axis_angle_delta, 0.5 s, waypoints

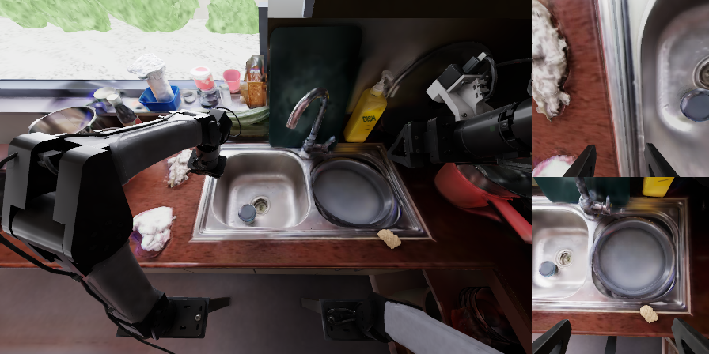R 278 -288 515, 49 1 -87, 3 -100 1, 92. L 390 199 275, 17 29 -94, -8 -95 -31, 44. Camera 55 -3 760, 55 1 -83, 1 -100 0

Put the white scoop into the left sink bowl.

right position: 0.0 0.0 0.0
left position: 0.1 12.4 5.9; rotation: -0.31 -0.41 0.86 39.1; gripper: 3.6
